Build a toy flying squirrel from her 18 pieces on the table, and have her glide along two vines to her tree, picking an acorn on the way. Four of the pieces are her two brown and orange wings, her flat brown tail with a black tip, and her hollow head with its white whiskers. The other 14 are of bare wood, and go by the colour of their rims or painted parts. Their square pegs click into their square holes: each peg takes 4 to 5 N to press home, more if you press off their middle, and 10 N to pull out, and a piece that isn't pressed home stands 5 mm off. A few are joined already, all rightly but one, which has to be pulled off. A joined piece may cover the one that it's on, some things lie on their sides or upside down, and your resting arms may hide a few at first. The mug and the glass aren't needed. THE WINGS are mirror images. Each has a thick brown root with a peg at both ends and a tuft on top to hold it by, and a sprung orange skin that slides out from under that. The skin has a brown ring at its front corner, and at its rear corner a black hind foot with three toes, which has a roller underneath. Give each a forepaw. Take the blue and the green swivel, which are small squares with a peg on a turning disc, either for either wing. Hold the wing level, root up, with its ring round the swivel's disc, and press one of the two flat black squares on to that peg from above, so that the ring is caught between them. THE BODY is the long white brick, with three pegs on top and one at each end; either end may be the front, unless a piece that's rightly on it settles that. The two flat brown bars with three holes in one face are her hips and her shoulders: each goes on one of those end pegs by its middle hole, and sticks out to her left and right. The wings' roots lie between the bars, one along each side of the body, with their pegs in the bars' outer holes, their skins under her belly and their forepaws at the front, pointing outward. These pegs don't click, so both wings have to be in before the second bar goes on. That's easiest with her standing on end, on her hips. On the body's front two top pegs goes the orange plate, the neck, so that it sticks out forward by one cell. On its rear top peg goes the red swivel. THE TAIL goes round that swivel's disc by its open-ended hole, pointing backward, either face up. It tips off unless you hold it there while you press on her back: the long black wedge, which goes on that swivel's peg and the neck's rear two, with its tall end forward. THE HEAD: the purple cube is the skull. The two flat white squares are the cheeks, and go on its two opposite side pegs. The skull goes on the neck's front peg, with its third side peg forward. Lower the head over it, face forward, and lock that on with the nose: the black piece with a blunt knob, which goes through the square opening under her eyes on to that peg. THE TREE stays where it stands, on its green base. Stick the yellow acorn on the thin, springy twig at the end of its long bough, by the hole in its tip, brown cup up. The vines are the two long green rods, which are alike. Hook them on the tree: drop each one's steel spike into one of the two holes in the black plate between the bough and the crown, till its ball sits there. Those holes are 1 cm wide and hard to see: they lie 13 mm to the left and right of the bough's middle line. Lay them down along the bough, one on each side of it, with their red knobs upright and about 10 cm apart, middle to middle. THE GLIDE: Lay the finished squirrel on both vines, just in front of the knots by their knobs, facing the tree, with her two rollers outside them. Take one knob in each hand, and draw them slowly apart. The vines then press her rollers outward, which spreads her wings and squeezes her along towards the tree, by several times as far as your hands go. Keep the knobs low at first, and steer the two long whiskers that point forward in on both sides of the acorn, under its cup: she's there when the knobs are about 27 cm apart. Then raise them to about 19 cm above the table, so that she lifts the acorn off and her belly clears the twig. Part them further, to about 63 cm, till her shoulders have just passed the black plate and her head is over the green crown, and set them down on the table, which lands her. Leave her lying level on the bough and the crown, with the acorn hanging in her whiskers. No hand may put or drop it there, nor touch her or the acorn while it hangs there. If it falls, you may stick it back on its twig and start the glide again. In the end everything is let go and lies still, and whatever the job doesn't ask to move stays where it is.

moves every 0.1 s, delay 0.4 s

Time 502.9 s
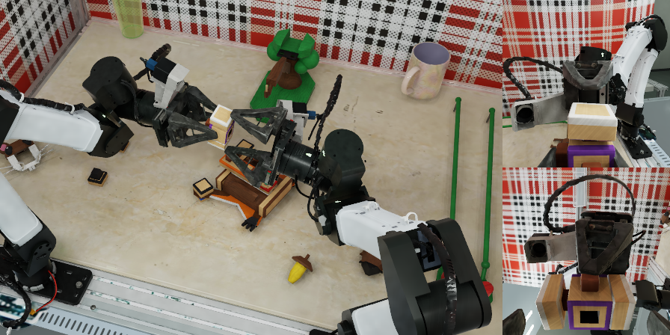C550 R492667412409486539488599508094 L490666413591490461461502408042

R495494504
R493495504
R492498505
R492502505
R492504505
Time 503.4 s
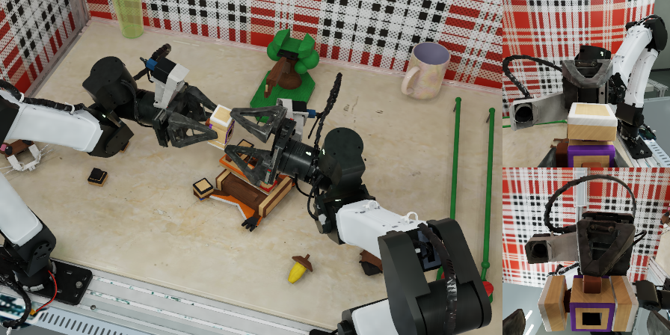C550 R492666412409486539488599508094 L490666413591490461461502408042

R492503506
R493503505
R494503505
R496503504
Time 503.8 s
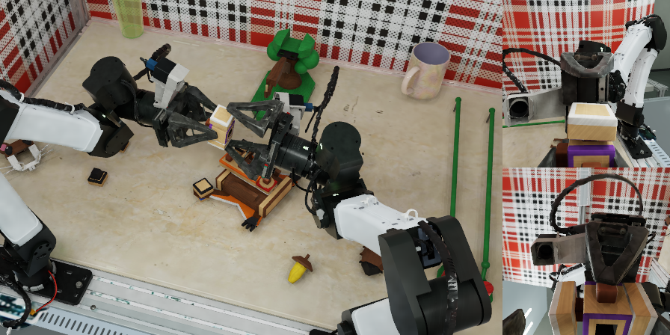C550 R490664413409485538488599510094 L490666413591490461461502408042

R496503504
R497503503
R497503503
R497503503
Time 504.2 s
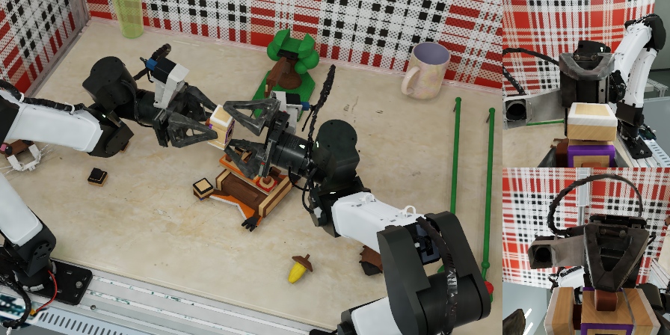C550 R489664413409485538488599509094 L490666413591490461461502408042

R497503503
R497503503
R497503502
R497503502
R497502502
R498502502
R498502502
R498502502
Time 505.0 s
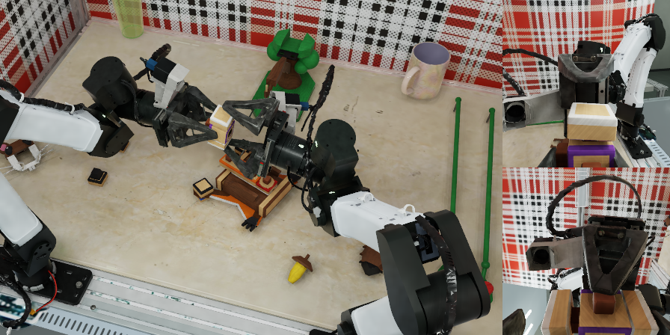C550 R489664414409486538488599509094 L490666413591490461461502408042

R498502501
R498501501
R498501501
R498501501
R498501501
R498501501
R498501501
R499501501
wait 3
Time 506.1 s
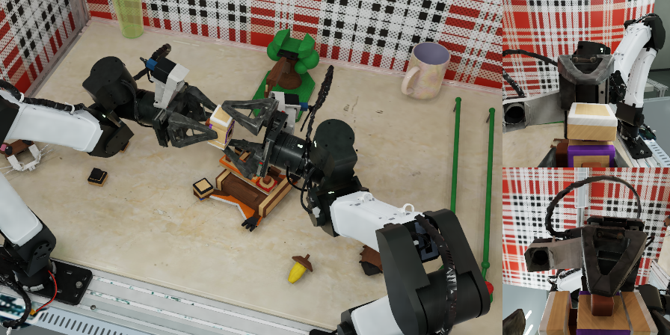C550 R488664414409486539488599509094 L490666413591490461461502408042

R500501500500501500460
R500501500500501500460
R500500500500501501460
R500497499502500501460 L500504502
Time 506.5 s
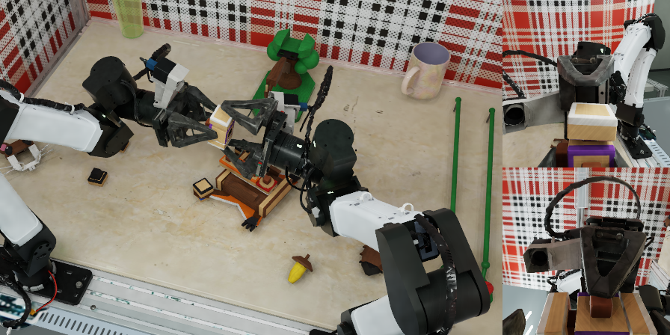C550 R488664414409486539488599508094 L490666413591490461461502408042

R501496499502500501460 L500504501
R501496499502500501460 L500504501
R500496499 L500504501
R500496499 L500504501
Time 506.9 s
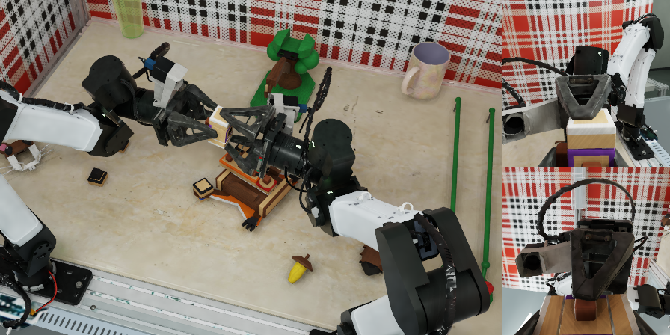C550 R488666415409487540489599506063 L490665413591490460461504408042

R501496499 L500504501
R501496499 L500504501
R500496499 L500504501
R500496499 L500504501
R501496499 L500504501
R501496499 L500504501
R500496499 L500504501
R500496499 L500504500
R500496499 L500504500
R501496499 L500504500
R501496499 L500504500
R501496499 L500504500
R500496499 L500504500
R500496499 L500504500
R501496499 L500504500
R501496499 L500504500
R500496499 L500504500
R500496499 L501504500
R501497499 L500503500
R501496499 L500503500
R500496498 L500503500
R500496498 L501503499
R500496499 L500503500
R501496499502500501532 L500503500
R500496498502500501532 L500503501
R500496498502500501528 L500503500
R500497499
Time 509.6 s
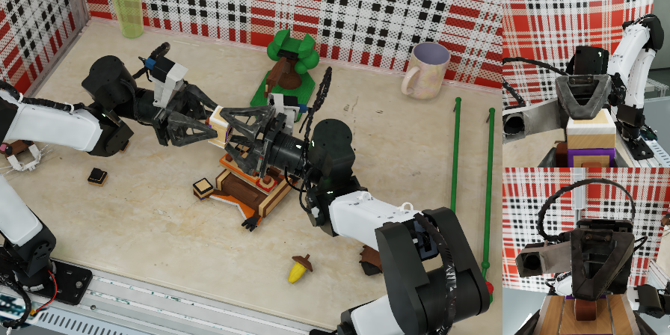C550 R488666415409487540489599506063 L490665413591490460461504408042

R500498499
R500498499 L500498499
R501498499 L500498499
hold
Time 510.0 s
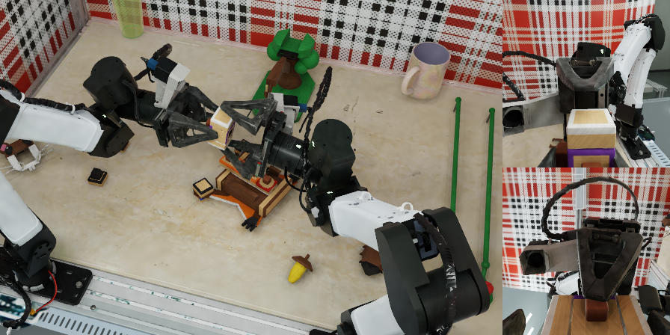C550 R488665415409487540488599507093 L490666413591490461460500408042

hold
R505500497
R509501495
R520503489
R530506483
R541508476498504498500 L495500503500499500490
R545508472496509496500 L490502506499498501490
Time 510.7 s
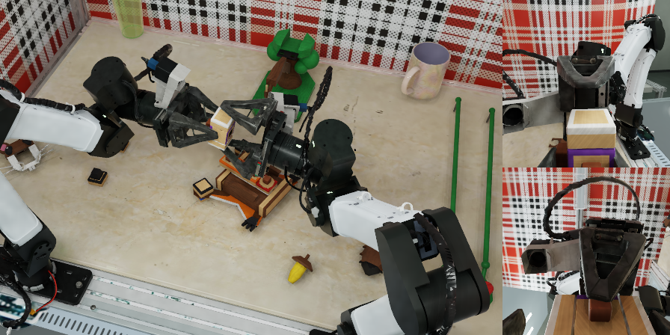C550 R488665415409486540488599508094 L490666413591491461460500408042

R541517473493511488500 L491508511491492507490
R535531478488511481500 L493513516484487513490
R529550486481509475500 L497516518484482520490
R527558489478508472500 L500521523486479525490
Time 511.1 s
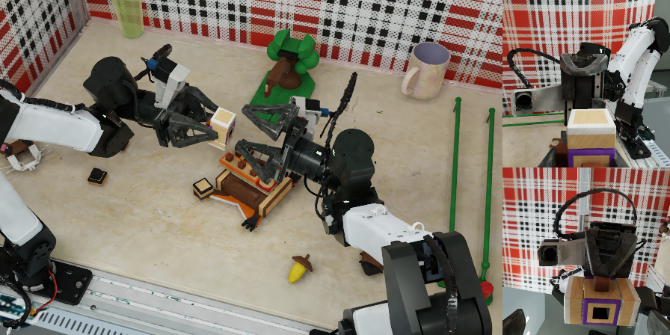C550 R498664411412485545489599511094 L490667414592491461461500408042

R524558489478505473500 L502526527489477529490
R521556484480503475500 L503527528491478531490
R519552482482502477500 L501530525491479532490
R518546480484502478500 L498531521492480532490
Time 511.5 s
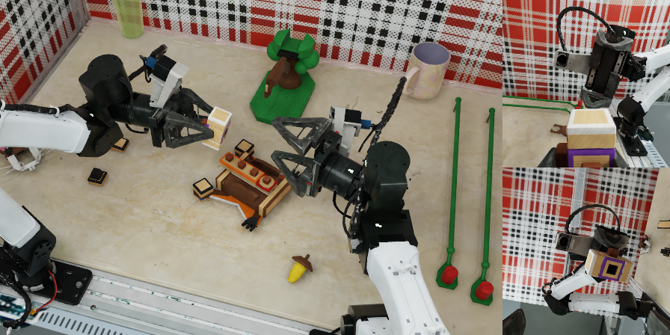C550 R511663405418497558506599514094 L488669416596498471471486405042

R520542480486503478500 L497529518493481531490
R522540480486504477500 L497527518493481530490
R525541480486505476500 L497527520493480531490
R526540479486505476500 L496527522493479532490
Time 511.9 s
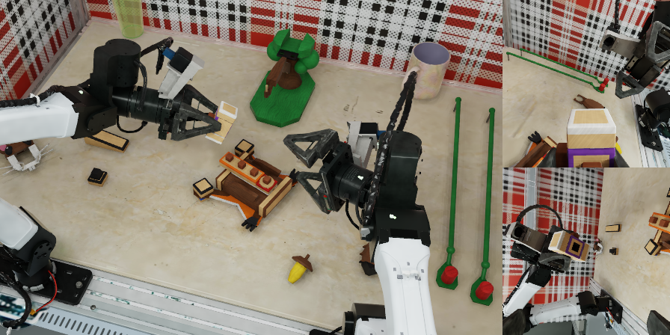C550 R519675403426525563531595499094 L489675425597523492499472404042

R529542478486506474500 L495527523493477534490
R531543477485507471500 L493526525492476536490
R536546475484508467500 L492529527491472540490
R541547473484510464500 L489532528490469544490
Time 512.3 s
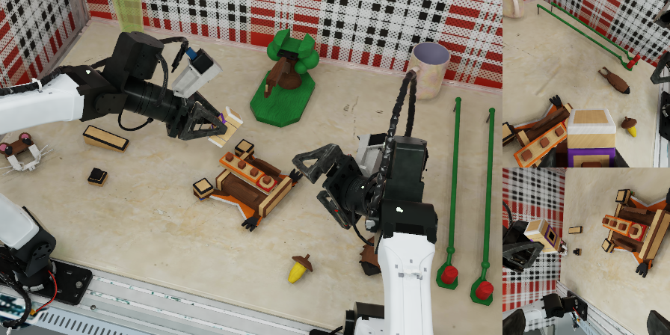C550 R526683400439546564552585489094 L489683430586551505524469408042

R548551470483511459500 L486535526490469544490
R554556468481513455500 L482537522490469543490
R556562469480514455500 L478536513493476532490
R556560470480515457500 L478534505496483522490
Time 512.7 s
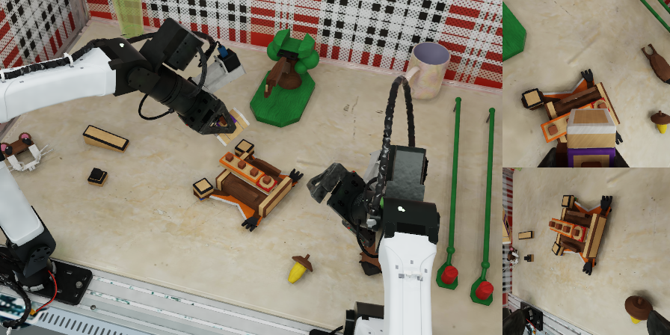C550 R535694396461567563572565475094 L492691438560578516552477418042

R548550481486513468500 L479524498498489513490
R539541490491511478500 L487516499499493507490
R526530498495508488500 L492512499499495505490
R516522501497505493500 L495509499499496503490
